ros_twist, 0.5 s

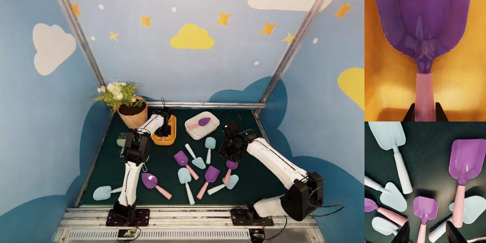R 263 -187 148, 18 9 -98, -46 -88 -16, 44. L 475 171 32, 18 4 -98, 4 -100 -3, 22. Camera -116 70 872, 65 -3 -76, 0 -100 3

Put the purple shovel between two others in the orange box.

right_twist: {linear: {x: 0.000, y: 0.000, z: 0.000}, angular: {x: 0.00, y: 0.00, z: 0.00}}
right_gripper: {position: 0.044}
left_twist: {linear: {x: 0.000, y: 0.000, z: -0.001}, angular: {x: 0.00, y: 0.00, z: 0.00}}
left_gripper: {position: 0.007}
